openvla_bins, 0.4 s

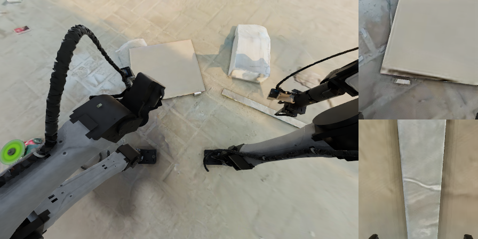R 510 -57 511, 0 25 97, 46 -86 22, 69. L -151 -88 414, -24 -43 87, 94 -33 9, 93. Camera 550, 0 -24 -97

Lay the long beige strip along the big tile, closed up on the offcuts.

129 132 144 129 129 128 186 98 135 110 110 133 124 255
